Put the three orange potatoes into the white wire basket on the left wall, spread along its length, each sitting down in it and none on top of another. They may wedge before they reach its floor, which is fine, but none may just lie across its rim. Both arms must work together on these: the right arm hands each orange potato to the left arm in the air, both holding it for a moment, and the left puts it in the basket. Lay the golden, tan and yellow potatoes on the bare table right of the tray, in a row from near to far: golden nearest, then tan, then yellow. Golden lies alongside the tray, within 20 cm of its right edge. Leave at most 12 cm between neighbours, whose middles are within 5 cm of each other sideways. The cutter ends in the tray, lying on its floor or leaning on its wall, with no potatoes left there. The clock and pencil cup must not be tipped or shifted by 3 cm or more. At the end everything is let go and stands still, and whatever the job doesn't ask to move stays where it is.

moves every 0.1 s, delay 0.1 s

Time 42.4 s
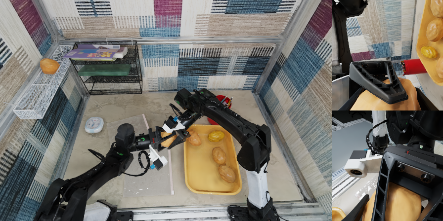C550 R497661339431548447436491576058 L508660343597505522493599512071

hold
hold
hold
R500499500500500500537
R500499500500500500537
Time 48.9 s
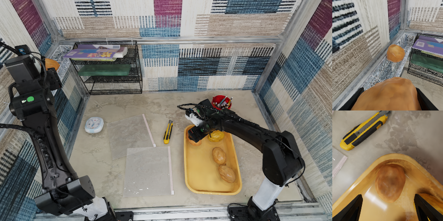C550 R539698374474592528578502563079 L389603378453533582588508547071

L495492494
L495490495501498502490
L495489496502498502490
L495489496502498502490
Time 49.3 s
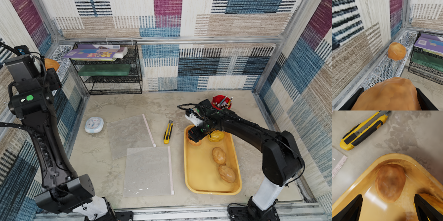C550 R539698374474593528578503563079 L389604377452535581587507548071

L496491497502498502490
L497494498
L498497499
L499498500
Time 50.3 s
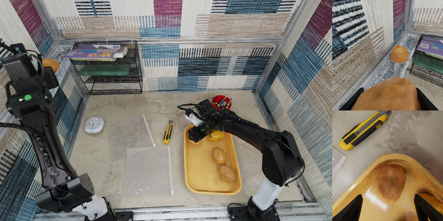C550 R539700374474593528579503562079 L387602378450533580586508550071

R503534510501507502500 L479513536
R501531514503505502500 L480509535
R500528515504504502500 L481504533504501502490
R500522513504503502500 L483502529504502503490
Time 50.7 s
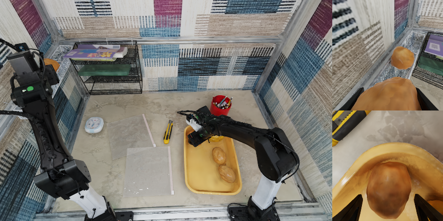C550 R541713374476593527582504558079 L379610390450537579586508551071

R499518512504502502500 L485502527504502503490
R500514511504502502500 L489504523504502503490
R500514510504501502500 L493505520503502502490
R501509508503501501500 L497507514503502502490
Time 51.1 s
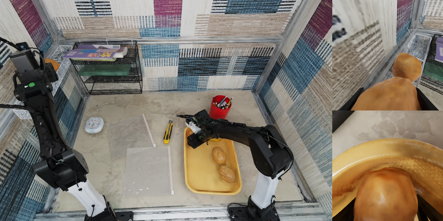C550 R540719376476593528582504557079 L374613397449535579585508551071

R501505507503501501500 L499511511502502502490
R500500506 L501516510
R500501504 L503515508
R501501503501501500460 L504504505502502502490
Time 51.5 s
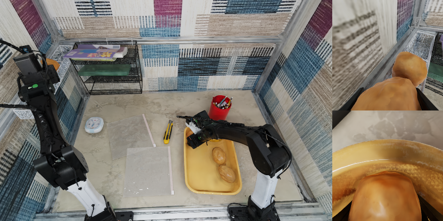C550 R540719377475592529582504557079 L373619400449535579585508551071

R501501503501501500460 L505497502503502502490
R501501502501501500466 L505497501502502502490
R501501502501501500468 L506497500
R501501501500501500468 L506497500
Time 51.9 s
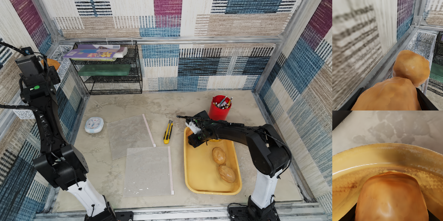C550 R540720377475592530582504557063 L373619400449534579585508551071

R501500501500501500468 L506496499
L505495499
L504495498
R501485500 L503495499501501500514
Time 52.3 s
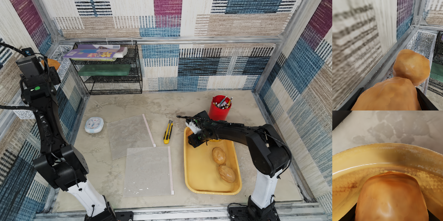C550 R540720378475592531582504556063 L373619400449533579585509551071

R501470500 L503496499501501500512
R501458500 L503498500501501500511
R499445500501499501490
R497436498502498502490 L501502501
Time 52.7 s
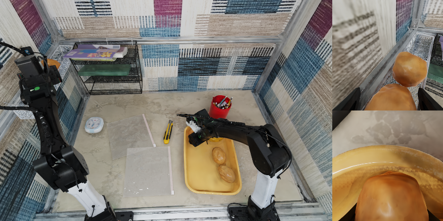C550 R541715378477593529583503556063 L373617399449531580586508551082

R496440496502497502490 L500504501
R491444490500493504490 L500504501
R486448483497490505490 L500504501
R477452476496484507490 L505493492
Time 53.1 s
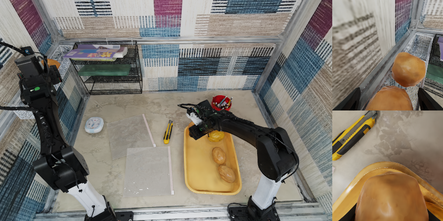C550 R540701379475592530582504557063 L374617399450531581586508550082

R468453472496480510490 L510483484
R463456468495476512490 L517475475
R459457465495474513490 L521466468
R458457464495473514490 L525467464
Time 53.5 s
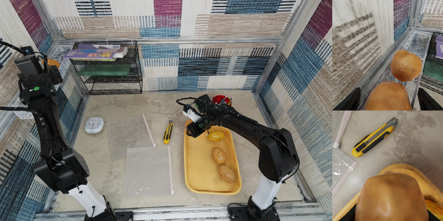C550 R532692375464591521572512569063 L377614395451532581586508550082

R458459464495473514490 L527474463
R458461463494473514490 L529488465
R458463463493473513490 L529503468497499498500
R459467463492473513490 L529515473496501500500
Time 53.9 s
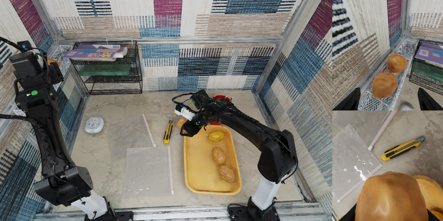C550 R521682369450586510554521582063 L389604384452527583588509547082

R460470461492473512490 L528520477497504502500
R462469460491473512490 L529521481500508506512
R462467459491473513490 L530515486504511510512
R463466459491473513490 L533512490506515513507
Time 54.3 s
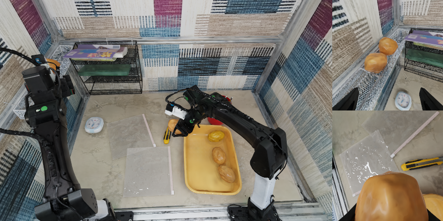C550 R509675363442581495533529590063 L399613376457530585590512541093

R464466457491473513490 L536508494508518515500
R465466456491473513490 L536508495509519516500
R466466456490473513490 L537508495509520516500
R478474462491479510490 L538508495509520516500
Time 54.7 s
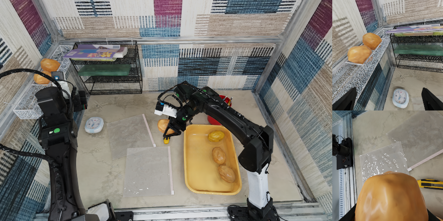C550 R497667357437575478509535593063 L411621372471521593594522525094

R490482469492486507490 L539507495509520516500
R500488473493491504490 L540508495509521516500
R500488478494493504490 L540510494509521516500
R499488481495494504490 L540511493509520515500
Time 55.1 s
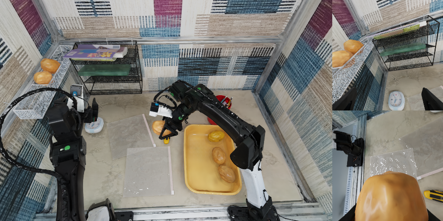C550 R495666353437572471500538593063 L424627368488512599594535507094

R498488482496495504490 L541512493509520515500
R498489485497496503490 L541512492508520515500
R498490489498497503490 L540513492508520515500
R499491493499498502490 L540514491508520515500
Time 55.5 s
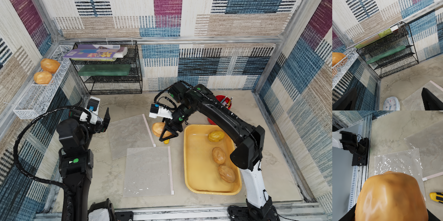C550 R495665349437570465496542591063 L436633364508506600588547491094

R500492497 L540516490508520515500
R500494500 L541517490507520515500
R500497501 L541517490507520515500
R500498501 L540517490507520515500
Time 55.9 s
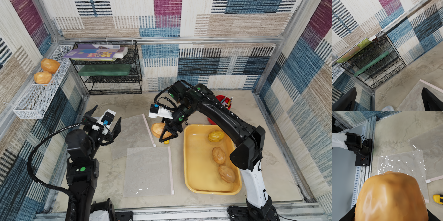C550 R495663349437569464495542591063 L449640360528502596577560476094

L539519489507520515500
L539520489507519515500
L540520488507519515500
L540520488507519514500
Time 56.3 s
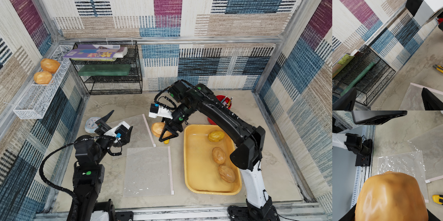C550 R494663349436569465495542591063 L462648356547502588561571465094

L538521488507519514500
L535520490507518513500
L531518491506515512500
L526517494505513510500
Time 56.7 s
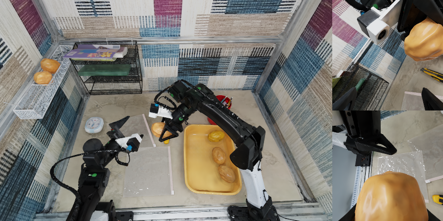C550 R494663349436569465495542591063 L473653351563503577544581461094

L516513497503508507500
L512511498502506506500
L511510498501505505500
L512511497500506505500
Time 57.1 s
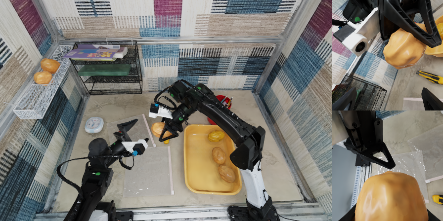C550 R494663349436569465495542591063 L478656350569504572535585461094

L510512498500505504500
L509512499499504504500
L509512499499504503500
L508511499499504503500
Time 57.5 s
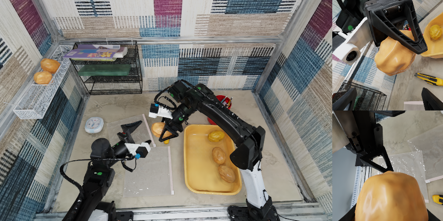C550 R494663349436569465495542591063 L481657348573506568530587461094

L508511500499504503500
L505510500498503503500
L503508501498502502500
L501507501
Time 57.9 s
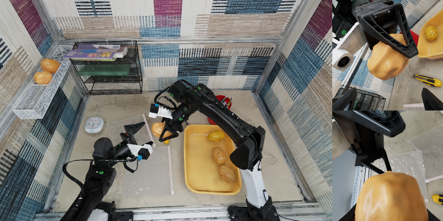C550 R495663349436569465495542591063 L483660348575507566526588461094

L501506501
L501506501
L501506501497500500500
L501506501
L500505501
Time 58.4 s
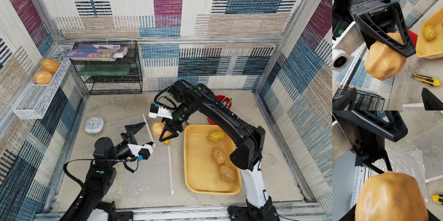C550 R495663349437569465495541591063 L484660348575508566525588460094

L500504501
L499503501
L499502500
hold
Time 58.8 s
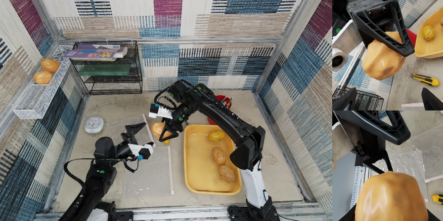C550 R495663349437569465495541591063 L484661349575509565525588459094

hold
hold
hold
hold
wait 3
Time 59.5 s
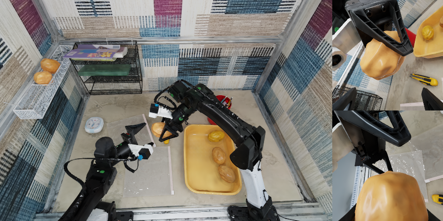C550 R494663349436569465495541591063 L484661348575509565526587458094

L512498503
L523497507
L530494510
L526487514503497499500
L520480514505496498500
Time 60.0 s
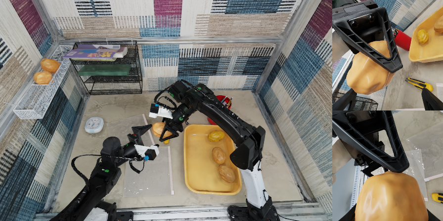C550 R496664350438571467498541591063 L491664350575513564524586455094

R495497496500498503490 L521480508505498498500
R493496495500497504490 L521479503506501499500
R494496496500497504490 L521480501505503499500
R496496500500499504490 L517485502504503499500
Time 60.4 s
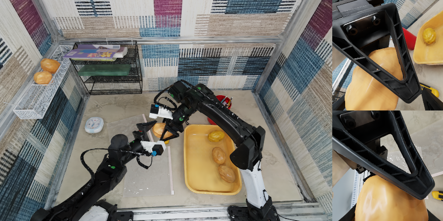C550 R495663348438570465496542591063 L496661351574511566526586457094

R500498504 L511490503503501500500
R502499504 L510491503
R503500504 L511492502
R503500502 L513492502
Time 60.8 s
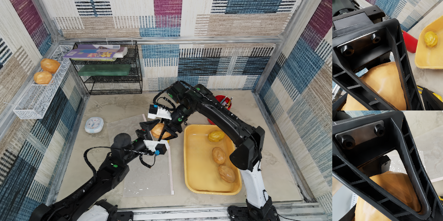C550 R493663348437568464494542591063 L498660352574510566526587457094

R503500501 L512492503
R503500501 L509492503
R503499501 L506492503
R503498501 L504491503502500499460
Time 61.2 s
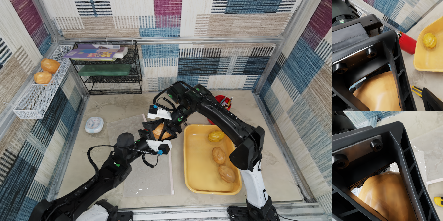C550 R493663348436568464494542591063 L500660352575511566525586457094

R503498500 L504490503503500499460
R501497502 L505496501501501500460
R501497503 L505498500500502500460
R501497503 L504498500500502501460
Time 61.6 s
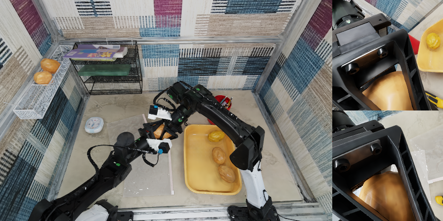C550 R494663347437568463494543590063 L501658353574509567527587459071

R500498502 L504498499500501501460
L503499499
L502500499
R498501501 L501502499
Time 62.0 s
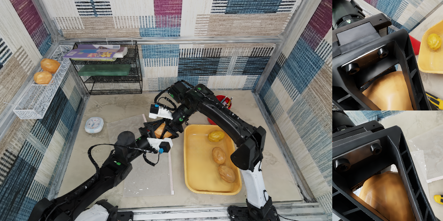C550 R495662348436568464494542591063 L501657353574508567527587459071

R498502501 L501502499
R498501501 L501502499
R498501501 L501502499
R498502501 L501502499
R498501501 L501502499
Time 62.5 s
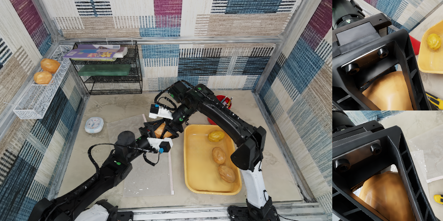C550 R495662348436569464495542591063 L501657353574509567526587459071

R498501502 L501502499
R499501502 L501502499
R499501502 L501502499
R498501502 L501502499
R498501501 L501502499
R499501502501500500533 L500502499
R499501502501500500533
R499501502501500500527
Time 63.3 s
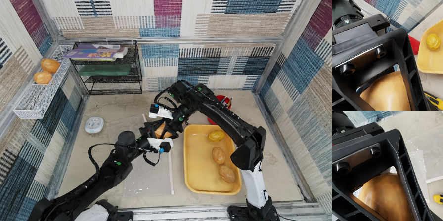C550 R493661350434568467493538592093 L503659351576512564523587456071

R505507495497500496500 L494494504503497498490
R507509493495500495500 L493491506504496497490
R507510493495500494500 L494491505504497497490
R507509493495500495500 L495491505504497497490
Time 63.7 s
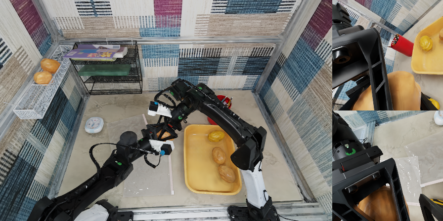C550 R493660350434567468493537593094 L503660351577512563523587455071

R506508494496500495500 L495492504503497498490
R504507497497500497500 L483498501502498499490
R502504498 L470504497
R500503500 L460507494
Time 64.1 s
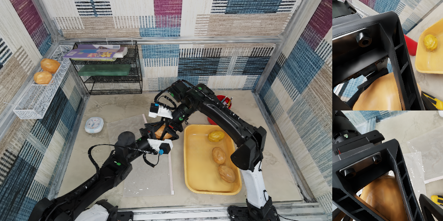C550 R494662348436569466495541591094 L498659353574509567526587459070

R500502500 L463508489
L467507487498503499490
L469508486496502499490
R505502504499508499500 L471502487494498496490
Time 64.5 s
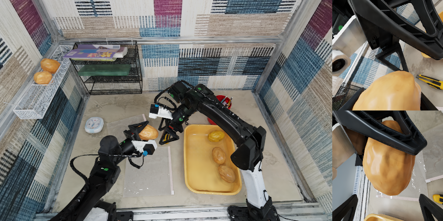C550 R495663348437569465495542591094 L483659352570505571530588464070

R512505507497516498500 L471496489492495493490
R517505510496523497500 L471492491490492489490
R518494516499527500500 L469491494488489487490
R517488520502528501500 L468490495486487485490
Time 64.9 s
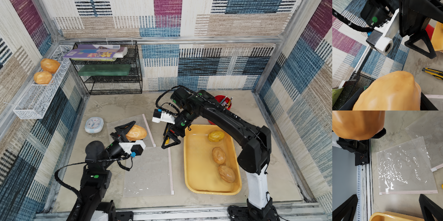C550 R500670347438572469514550586094 L471653349562500579541586468070

R516490521501529501500 L467488497486485484490
R515494521500529500500 L465482498487484484490
R516497522500529499500 L464479500488483483490
R517498522500530499496 L463479500488482483490
